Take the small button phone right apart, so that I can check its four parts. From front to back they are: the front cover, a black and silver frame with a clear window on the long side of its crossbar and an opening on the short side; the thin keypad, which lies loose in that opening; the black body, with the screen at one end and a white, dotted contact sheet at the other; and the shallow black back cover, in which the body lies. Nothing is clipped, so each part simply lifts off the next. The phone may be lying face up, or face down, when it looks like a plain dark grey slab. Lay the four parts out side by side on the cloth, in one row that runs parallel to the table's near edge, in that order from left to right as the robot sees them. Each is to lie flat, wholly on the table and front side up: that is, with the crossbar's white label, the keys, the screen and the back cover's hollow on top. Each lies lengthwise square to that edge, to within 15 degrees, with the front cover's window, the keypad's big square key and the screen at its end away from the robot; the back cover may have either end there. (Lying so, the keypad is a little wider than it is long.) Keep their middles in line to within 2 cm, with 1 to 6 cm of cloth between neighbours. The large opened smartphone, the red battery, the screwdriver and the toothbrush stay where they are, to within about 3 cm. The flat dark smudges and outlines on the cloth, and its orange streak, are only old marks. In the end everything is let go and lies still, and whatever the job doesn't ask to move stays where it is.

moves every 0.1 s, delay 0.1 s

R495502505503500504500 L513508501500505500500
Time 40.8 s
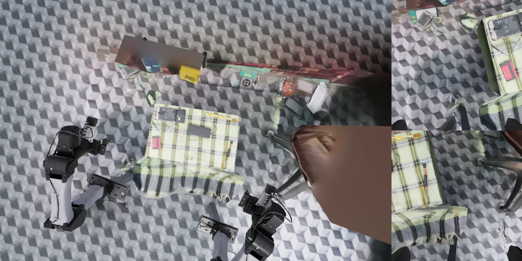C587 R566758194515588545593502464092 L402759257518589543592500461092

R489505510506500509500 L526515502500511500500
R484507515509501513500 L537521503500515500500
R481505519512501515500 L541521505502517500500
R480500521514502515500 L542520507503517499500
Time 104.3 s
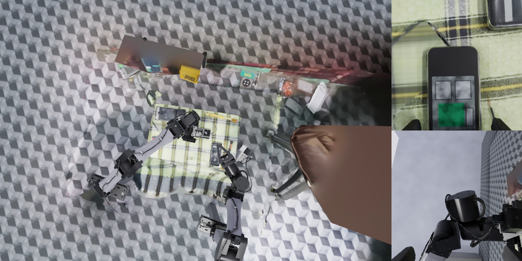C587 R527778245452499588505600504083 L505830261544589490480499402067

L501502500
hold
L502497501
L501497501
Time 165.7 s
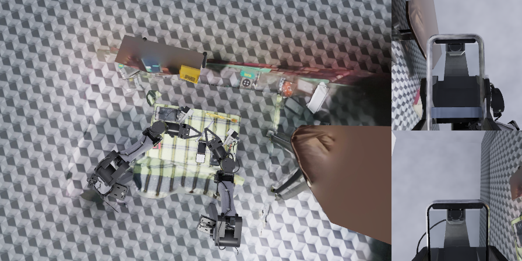C587 R514780264452500588505600503052 L509781257598495482494400495053

L500500500500500500518
L500500500500500500518
L500500500500500500511
hold
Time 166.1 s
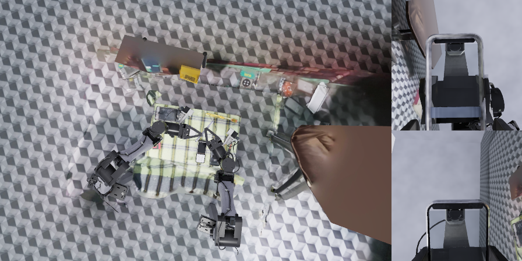C587 R514780264452500588505600502052 L509781257598495482494400495069

R500498499
hold
R505500488 L485501503
R510501477 L471502505
R510501477 L472501505
R501502478499497493500 L468491509503499502500
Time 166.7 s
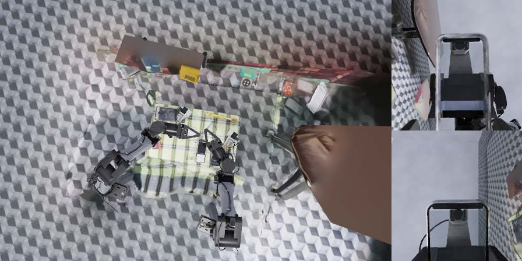C587 R514783262452503588505600500053 L505786257598498482497400497069

R493501482498495485500 L467480508507498504500
R482510482494492479500 L464479507510497511500
R477519483490491475500 L463480510512496517500
R472526486488490473500 L465487511512496521500
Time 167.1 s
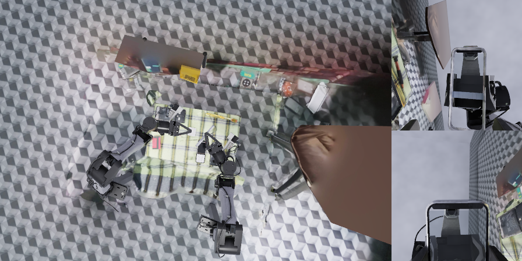C587 R514784258452512587516599496053 L496786262599505486504400492069

R472527488488490472500 L466498510510495525500
R475527488488491472500 L466502511509495527500
R479527487488492471500 L464503511510493528500
R480526487488493471500 L461500512511492528495
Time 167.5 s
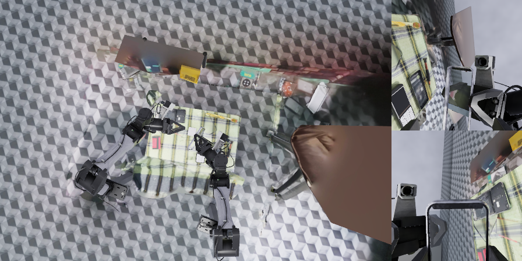C587 R504792256448534578539591486053 L487786266596528492526405483069

R481526487488493471500 L459497511511492528495
R482529487487493471500 L458495511511492528500
R483533487486493471500 L458494511512492528500
R484540487484493470500 L457493510512492528500
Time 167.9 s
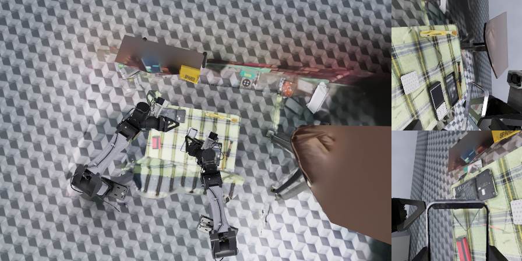C587 R495795254453553571561577483053 L478789271585552503551417477065

R485546486483493470500 L456491510512492528500
R487547485482493470500 L455489511512492527500
R488544485483494470500 L454487512513492527500
R489541485483494470500 L453487513513492527495
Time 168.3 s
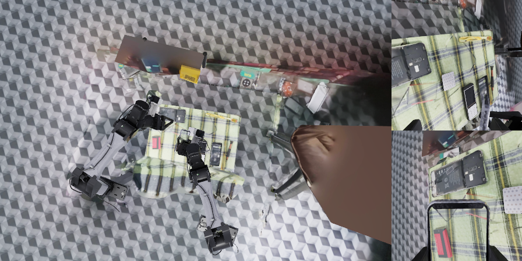C587 R486803252464572560580557480053 L469792275569571514572436473065

R489540484483494469500 L453485513513491527495
R490540483483493469500 L452485513513491527500
R492541482482493469500 L452486513513491527500
R495542481481494469500 L452486513513491528500
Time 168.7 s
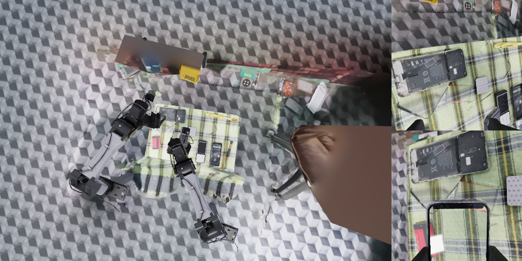C587 R477810251480585549592533480053 L459793280548584526587459472061

R498542480481494468500 L452485513513490528500
R505543480484496475500 L456485512512491526500
R512542480488497481500 L460486510511492523500
R517539482490499487500 L466487508509493520500
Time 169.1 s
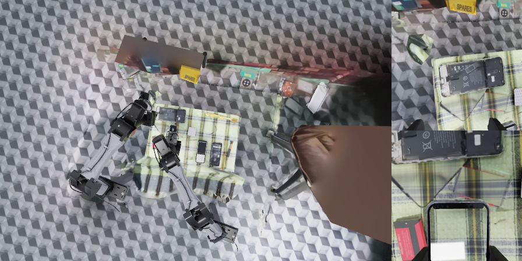C587 R471819250496592539598511483053 L449794285525589538595484475061

R516532487493499490500 L473486505507494516500
R514534487493499492500 L481486502505496511500
R513535488493499492500 L487486499503497507500
R511533490494499493500 L491488497502498505500
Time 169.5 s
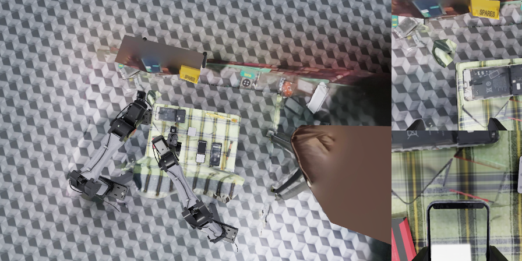C587 R472823248501593537598506483053 L443793287512589544598497479061

R510528491495498494500 L493488497501499504500
R510524491495498494500 L494488496501499504500
R510522491495498495500 L494488496501499503500
R510520492495499495500 L495489496
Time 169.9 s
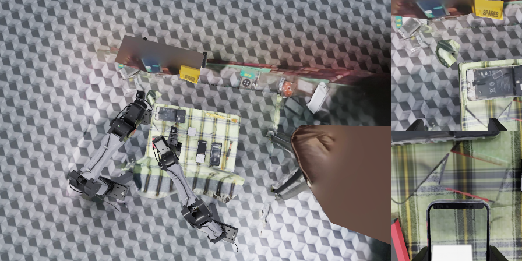C587 R472825248502593536598505483053 L442793287510589545598499479061

R510523491495499495500 L497493496
R510526491495499495500 L499493497
R509527492496499495500 L500493498
R508525494497499496500 L500493500
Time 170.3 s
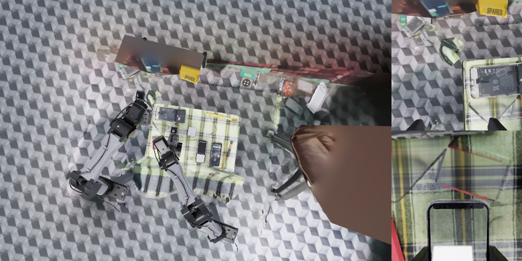C587 R473828247502594535599504483053 L441792287508589544598502480061

R507520495497499496500 L500494500
R507517496497499496500 L500494500
R507514496497499496500 L500495500
R506513496497499497500 L500496500
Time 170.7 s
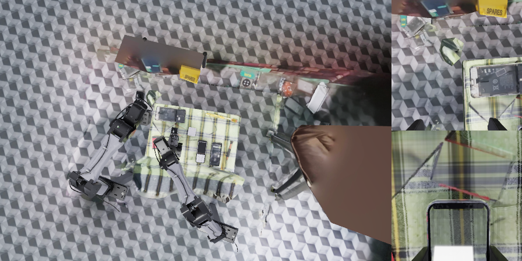C587 R473830247503594534599503484053 L441791286508589545598502480061

R506512496498499497500
R506512496498500497500
R506511496497500497500
R505509496497500497500
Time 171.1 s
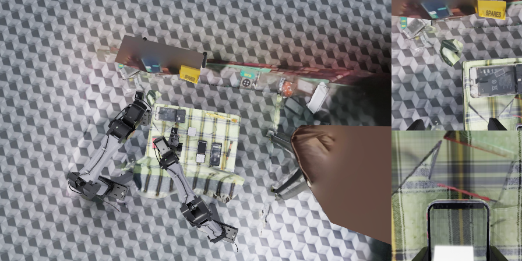C587 R474832247504594534599502484053 L441790286508589545598501480061

R504505497
R503500498
R503499498
R503499498
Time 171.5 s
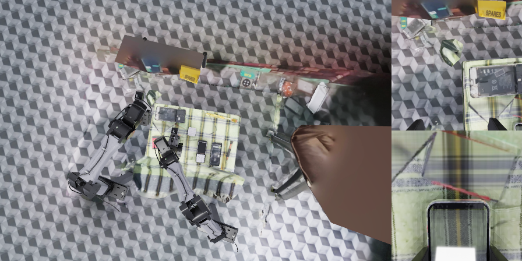C587 R474834246505594533599500484053 L441790286508589546598501480061

R503499498
R503499498
R502498498
R502499498
R502499498
R503499498
R503499498
R502499498
R502499498
R501498498
R501498499
R501498499
R501498499
R501498499
R501498499500500500524
R501498499500500500524
R499499499500500501515
R497500500
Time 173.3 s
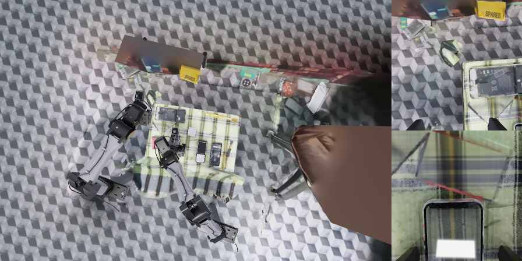C587 R475833246507594532599498484075 L441790286509589546598501480061

R496499500
R496500500
R496497500
R497495500
R497490500
R497485500
R497473500
R497461500
R498450501503499505500
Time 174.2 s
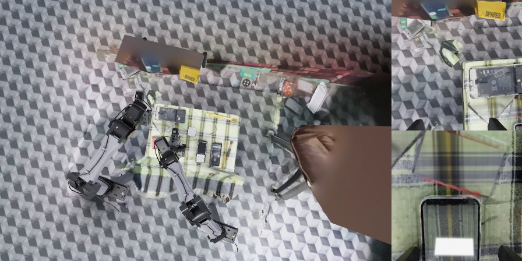C587 R476833245508595530599496484075 L441790286509589546598501480061

R500443501507499508500
R508441496511497515500
R515442492515496520500
R520447492518495523500
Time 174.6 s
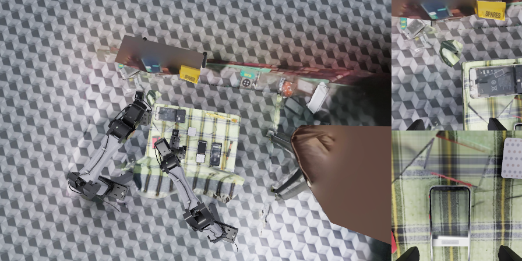C587 R478822242503595532599501486075 L441790286509589546598501480061

R515447501522495526500
R509447505525494528500
R506445506526492528500
R506443506526492528500
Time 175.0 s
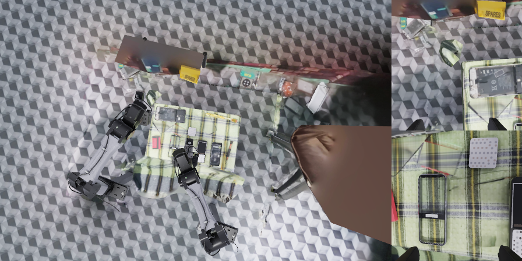C587 R489812235486589542597521487075 L441790286509589546598501479061

R506440506527491528500
R504444505526491526500 L512507494
R501447504524491523500 L524513488
R499449504523491521500 L535519482
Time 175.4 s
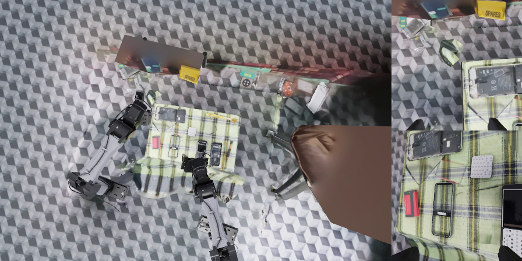C587 R497802232467577555590543494075 L442791286509589545598501480061

R495456506520492516500 L529515487
R498457504519492516500 L526518490501498502500
R500455502520493516500 L525521492501496503500
R505453499521493517500 L530524489502496504500
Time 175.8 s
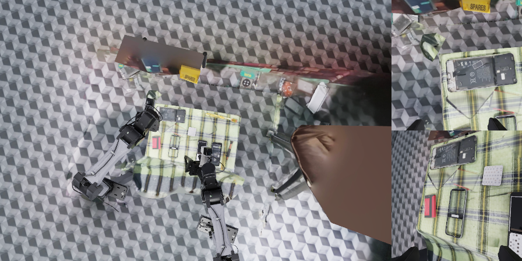C587 R499797231455566561583556501075 L453794279512589544597498477061

R502456500519493514500 L525521490501497504500
R501454500520493514500 L524520490502497503500
R501454498520492515500 L523519491502496503500
R505453495521493516500 L529522489503496503500
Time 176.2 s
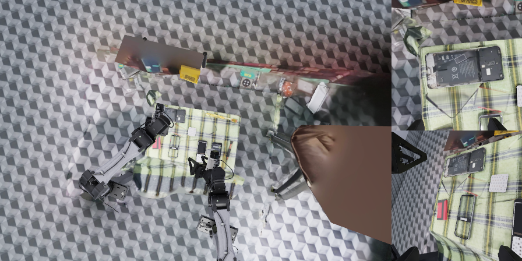C587 R503791230448555565576564507075 L462800274512589543597498477061

R503455497519493514500 L525520490502497503500
R502454497520493514505 L526518491503497503500
R503453495520493515505 L527515493504496502500
R507453492520493517500 L533515491504497502500
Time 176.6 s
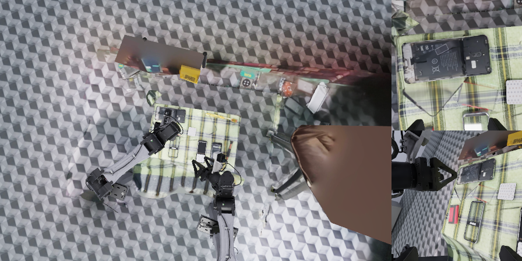C587 R507786229441542569568571515078 L470807269510590542597499478061

R503455493519493513500 L530510493504498501500
R502453492520492513500 L530509493505498501500
R503452490520492513500 L530509494505497501500
R507453488520493514500 L534511493505497501500
